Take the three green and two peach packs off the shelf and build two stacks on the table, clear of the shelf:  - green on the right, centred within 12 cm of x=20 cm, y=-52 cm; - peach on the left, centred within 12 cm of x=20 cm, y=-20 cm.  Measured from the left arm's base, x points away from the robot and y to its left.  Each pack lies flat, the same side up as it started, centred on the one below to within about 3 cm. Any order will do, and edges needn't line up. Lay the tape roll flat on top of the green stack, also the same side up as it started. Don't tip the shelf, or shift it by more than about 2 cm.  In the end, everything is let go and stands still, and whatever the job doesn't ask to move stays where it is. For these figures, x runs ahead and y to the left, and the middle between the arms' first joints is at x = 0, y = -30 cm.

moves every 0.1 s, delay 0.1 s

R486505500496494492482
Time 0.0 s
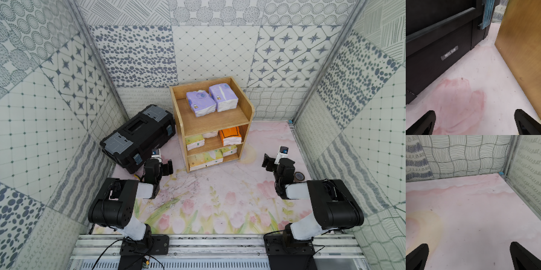C550 R593697376517539590598504480091 L444707376501551586600491504091

R472510500493488484482
R449515498489478471490
R435517496488471461500
R428515493490466452500
R427513491492463448500
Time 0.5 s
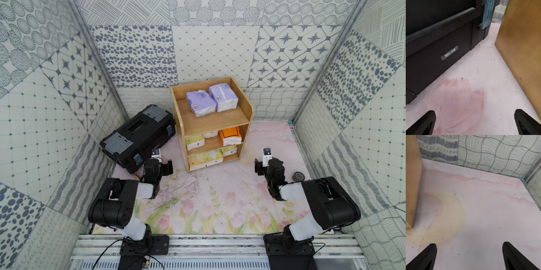C550 R575702374504545589597478507073 L444707376501551586600491504091

R428511486496462445500
R428510482499461444500
R429509477503460444500
R430507474506459444500
R437504473509462448500
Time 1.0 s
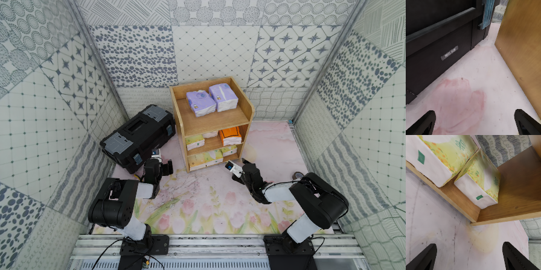C550 R542706366484551585548429551073 L444707376501551586600491504091

R443502473510464453500
R460500480510473464500
R474499486508481473500
R489499494505490483500
R496499500503496490500
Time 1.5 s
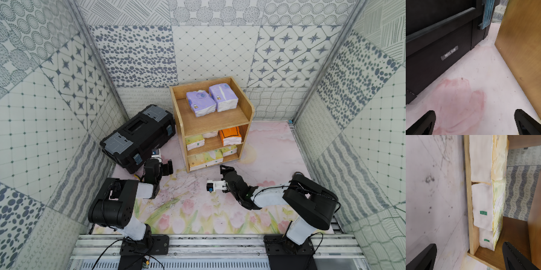C550 R523706355472551581489414551073 L444707376501551586600491504091

R499499502502499494500
R498498502502500497500
R497498502
R497498502
R498499502
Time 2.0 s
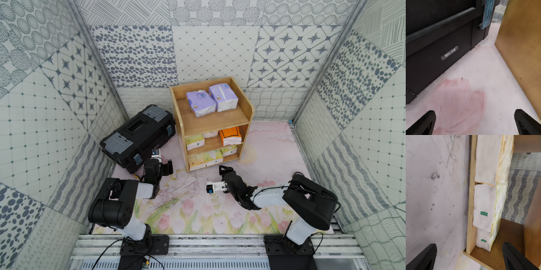C550 R522706355473551582483414548073 L444707376501551586600491504091

R499499502
hold
hold
hold
hold
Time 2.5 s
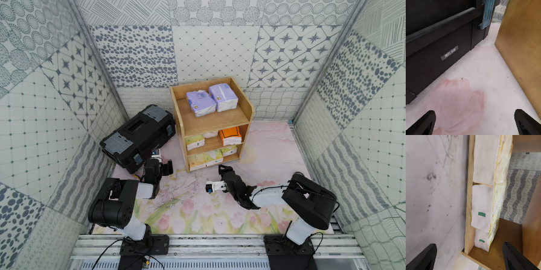C550 R522705356474551582482414548073 L444707376501551586600491504091

R496502508495500499500
R492504516490500499500
R487506528483500497500
R487512534477501495500
R489517534478500493500
R492522529480499493500
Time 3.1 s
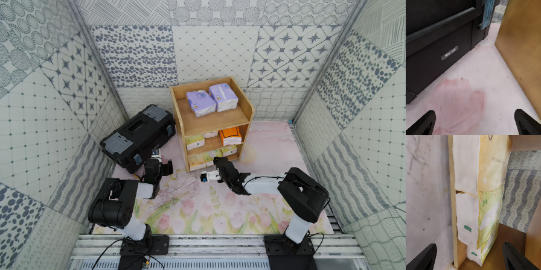C550 R516703368477560577481420557073 L444707376501551586600491504091

R496527520485498495500
R497527516490498497500
R500530506493498498500
R503531499495498499500
R505516488
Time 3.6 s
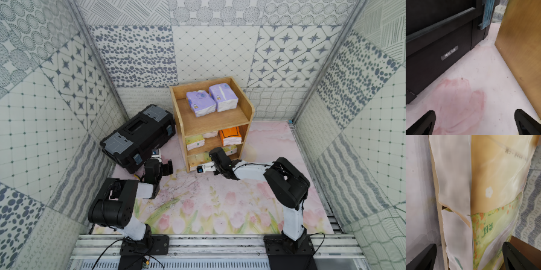C550 R513710378481570569478429566073 L444707376501551586600491504091

R508504478499500502500
R512504469
R515504464
R510505476502500501500
R506506489508500502500
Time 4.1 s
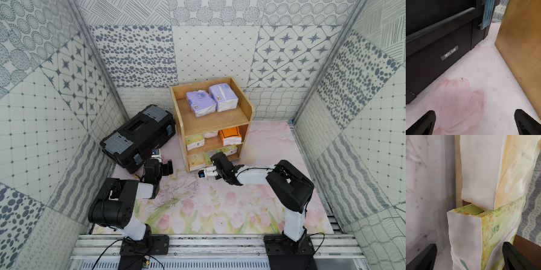C550 R515711372479568570478427565073 L444707376501551586600491504091

R503503499515500505500
R502500504519500506500
R500498507521500507500
R499496508522500508500
R499493508522500508500
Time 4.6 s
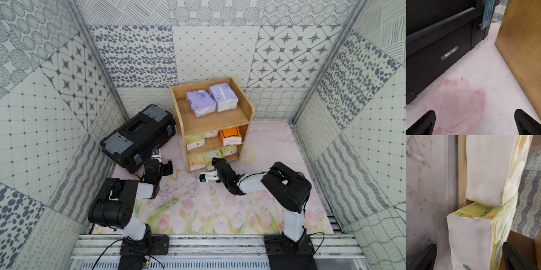C550 R515712371476553581482415550073 L444707376501551586600491504091

R499491507522500509500
R499491506518500507500
R499491505515500506500
R501492502510500504500
R502493500506500503500
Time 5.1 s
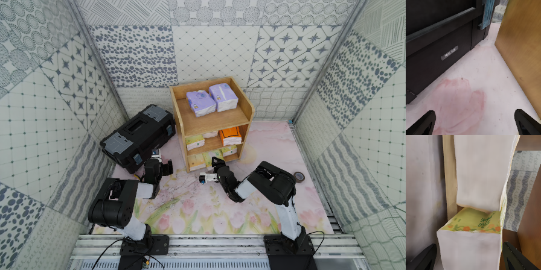C550 R514713374473534590488406532073 L444707376501551586600491504091

R502494498504500502500
R503496498
R503498497
R504499497
R503500497
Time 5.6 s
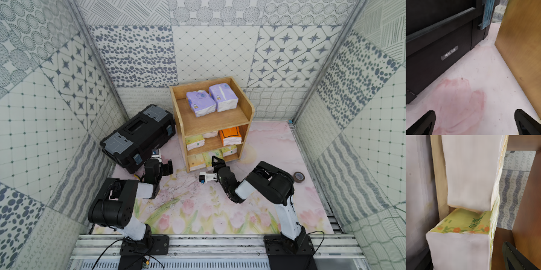C550 R514711375472530591489405528073 L444707376501551586600491504091

R502500499
hold
hold
hold
hold
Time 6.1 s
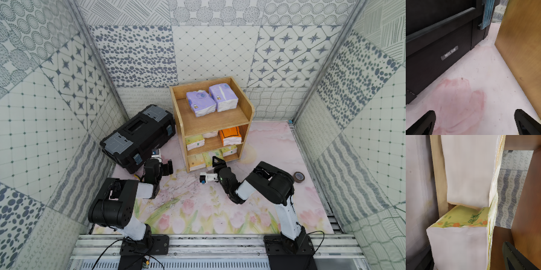C550 R514711374472529592490404527073 L444707376501551586600491504091

hold
R500501500499500500460
R500501500499500500460
R500501500499500500471
R500501500499500500480
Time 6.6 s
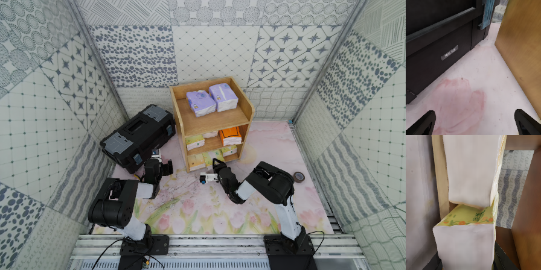C550 R514711374472529591490404527044 L444707376501551586600491504091

R500500500500500500480
R500499500500500501480
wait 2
R500483497504500503490
R501466494508500505490
R508462471509500505490
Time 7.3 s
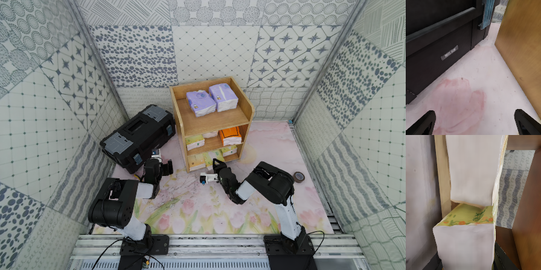C550 R515711373472529591489404528044 L444707376501551586600491504091

R513458451509500506490
R518459432508501507490
R523463426507504508490
R542476452500517508490
R560490480493530508490
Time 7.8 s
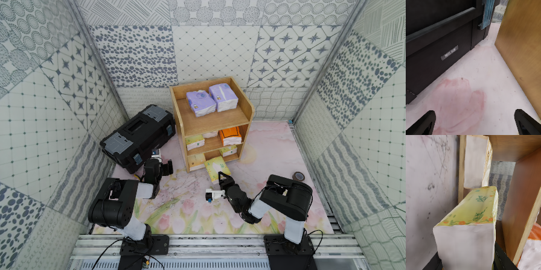C550 R521705348468527591487404525044 L444707376501551586600491504091

R577493501492543507490
R587498500493547503490
R594508491492545497490
R597514485491542494490
R596513479492538493490
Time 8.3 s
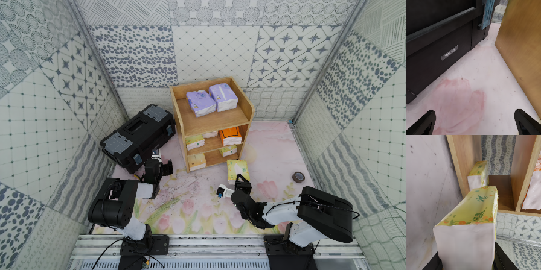C550 R545701344506534594510406534044 L444707376501551586600491504091

R593509475494535492490
R571512477497526492490
R551516482499518492490
R530518488500510492490
R518515494502506495490
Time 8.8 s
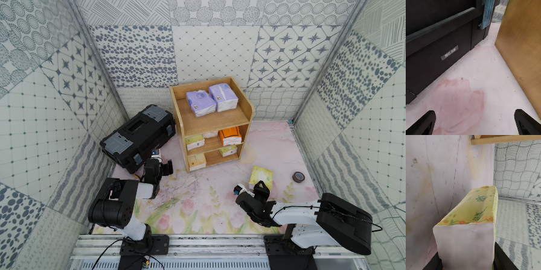C550 R569708337537541583517409538044 L444707376501551586600491504091

R510509499504504497490
R506504502505504499490
R504498503506503500490
R504494503506503500490
R505493502505503499490
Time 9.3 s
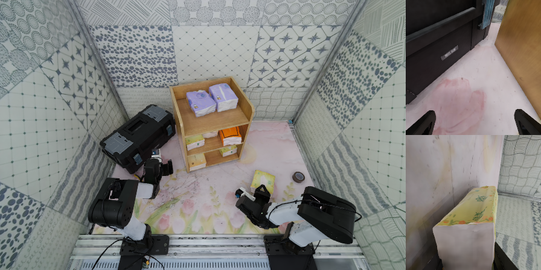C550 R571713336540542582516409539044 L444707376501551586600491504091

R505493502504503497490
R506494501503503497490
R506493501503503497490
R505494501503502497490
R504495501502502497490
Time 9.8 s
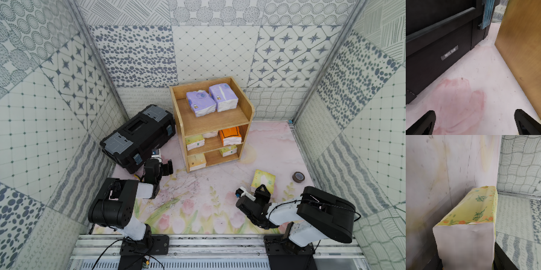C550 R572713336540540582516409537044 L444707376501551586600491504091

R502496501
R501498501
hold
R498499501
R497499501
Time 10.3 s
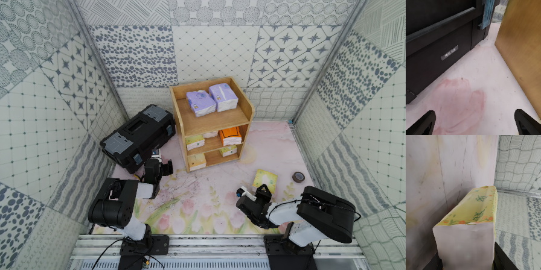C550 R573712336543538582514407535044 L444707376501551586600491504091

hold
hold
hold
hold
R500501500500499501530 L503484509502501499500
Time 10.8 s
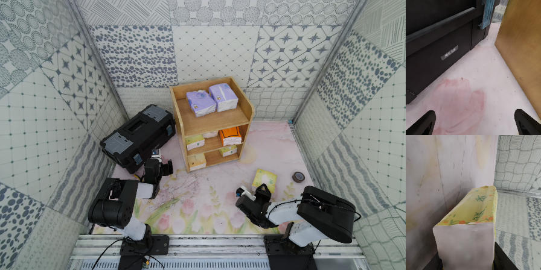C550 R573712336543538582515407535044 L444707376501551586600491504091

R500501500500499501530 L505469518504502499500
R497498501495499504520 L506447528507502498500
R496496502489498506500 L507430535509502498500
R494497498487498507500 L505443527506502498500
R492501493485497507500 L503464517
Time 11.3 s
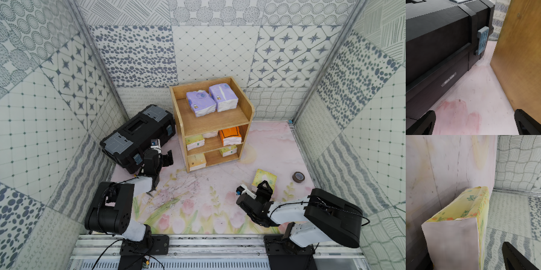C550 R572709338542541581520409536072 L445692386502544590599490503091

R494509483487497501500 L501489504
R496512477489498497500 L501498499497501500500
R495511474492499497500 L501495500
R496508474494501498500 L501491502
R498500475496503500500 L501490503
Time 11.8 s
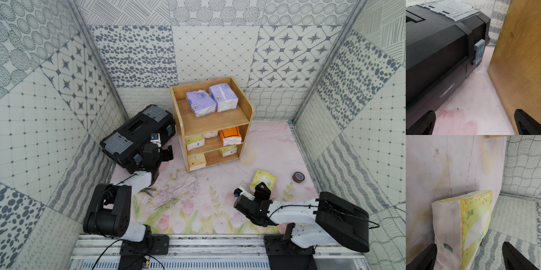C550 R568709334538548579520412544072 L445689387503546589599490502091

R500494476497503500500 L501489503
R492488481497501498500 L501489503
R485487486496498496500 L501489503
R458488503495490494500 L500492502
R437491517494483494500 L500496501
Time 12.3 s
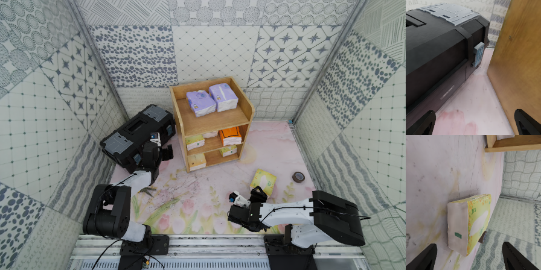C550 R559705327534550580520413546072 L445687388503545589599489502091

R420493528494476493500
R409494533494471494500
R405498535494466498500
R400500537494462502500
R400504533495457505500
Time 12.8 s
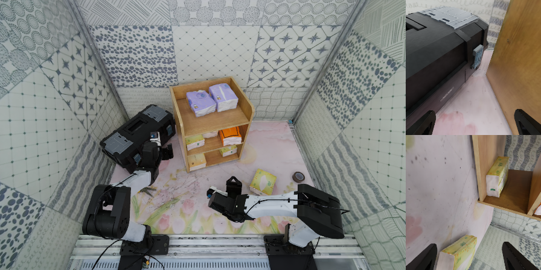C550 R531701339514552584503415552072 L446686388504545589599489501091

R399505529498452507500
R418504520502458505500
R437499513505466502500
R456494506505477502500
R469491503504485503500
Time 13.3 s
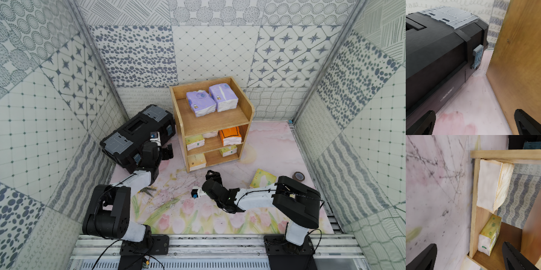C550 R507705348480554582481416551072 L446686388504545589599489501091

R479493502502490504500
R485497501501492504500
R487499500500494503500
R489500500499495503500
R492502499499496502500
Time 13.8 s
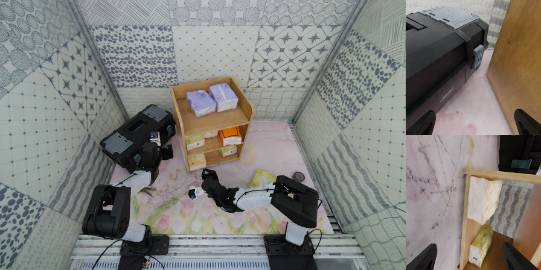C550 R502703349473551581479414547072 L446686388504545589599489501091

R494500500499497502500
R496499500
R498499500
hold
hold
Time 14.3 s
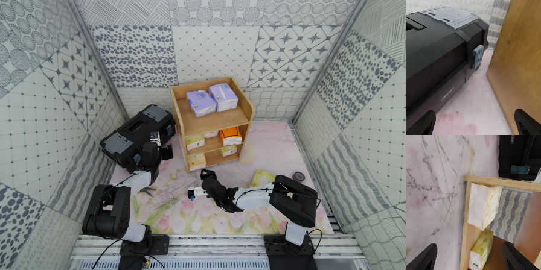C550 R500704349469551580479414547072 L446686388504545589599489501091

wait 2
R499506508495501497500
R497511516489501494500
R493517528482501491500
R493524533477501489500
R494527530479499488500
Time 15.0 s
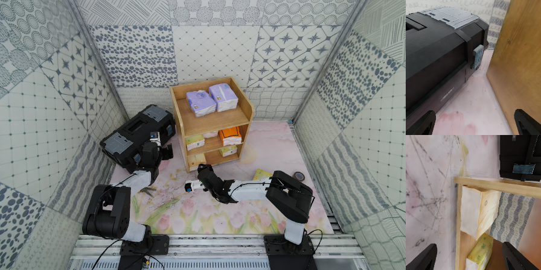C550 R497703356470556578479417551072 L446686388504545589599489501091

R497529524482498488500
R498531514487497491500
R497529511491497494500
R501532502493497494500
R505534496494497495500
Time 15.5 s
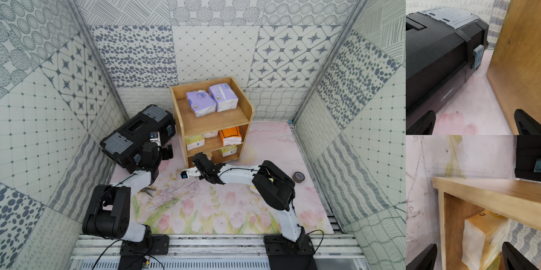C550 R492709371476569568475428564072 L446686388504545589599489501091

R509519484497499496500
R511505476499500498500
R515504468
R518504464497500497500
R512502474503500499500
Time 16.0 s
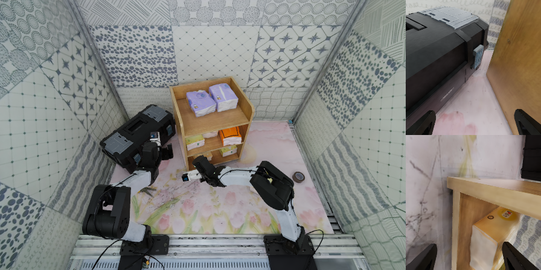C550 R494712368475569568474428564072 L446686388504545589599489501091

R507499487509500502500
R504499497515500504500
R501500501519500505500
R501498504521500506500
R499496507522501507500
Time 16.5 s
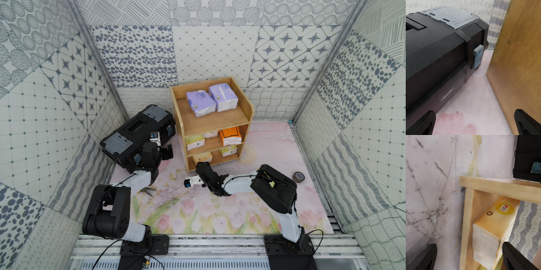C550 R495713365472558576477419554072 L446686388504545589599489501091

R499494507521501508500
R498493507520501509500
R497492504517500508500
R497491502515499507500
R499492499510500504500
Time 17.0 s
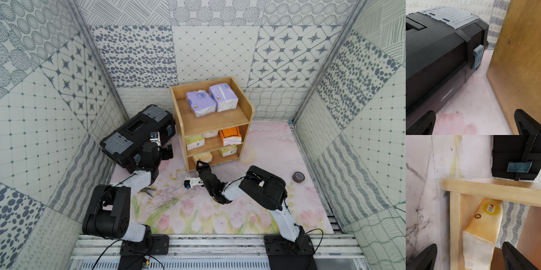C550 R493713368467537587485407534072 L446686388504545589599489501091

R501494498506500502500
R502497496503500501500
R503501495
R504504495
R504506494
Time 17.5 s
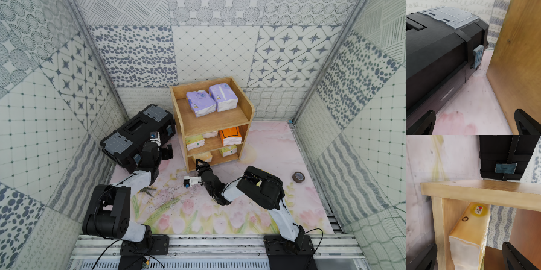C550 R492710369465529589489404527072 L446686388504545589599489501091

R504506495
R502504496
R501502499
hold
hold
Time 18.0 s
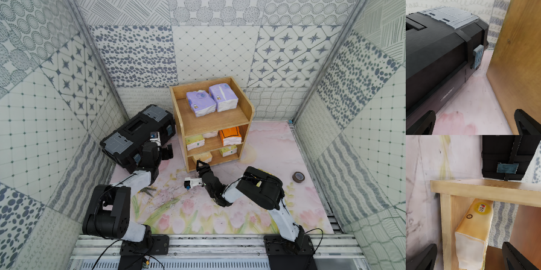C550 R493711368465529589488404527072 L446686388504545589599489501091

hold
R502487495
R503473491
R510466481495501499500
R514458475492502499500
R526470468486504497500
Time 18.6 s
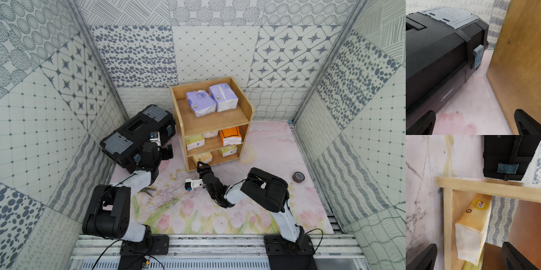C550 R495707364465532588486405529072 L446686388504545589599489501091

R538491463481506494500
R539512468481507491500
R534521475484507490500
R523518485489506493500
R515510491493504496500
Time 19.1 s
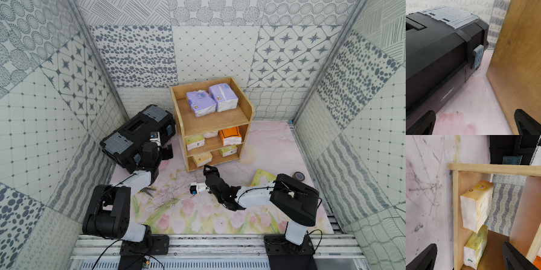C550 R504702353472547584483412544072 L446686388504545589599489501091

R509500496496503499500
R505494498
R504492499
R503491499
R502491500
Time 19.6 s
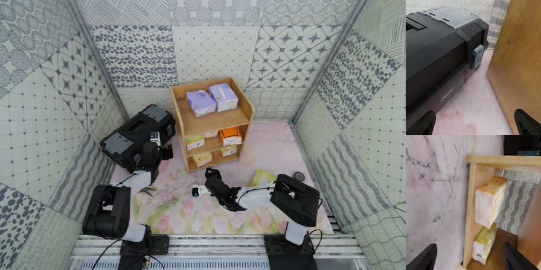C550 R507705351475552582480415548072 L446686388504545589599489501091

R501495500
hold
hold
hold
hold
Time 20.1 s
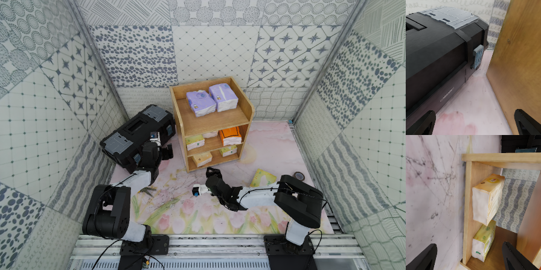C550 R507703351476552582482415549072 L446686388504545589599489501091

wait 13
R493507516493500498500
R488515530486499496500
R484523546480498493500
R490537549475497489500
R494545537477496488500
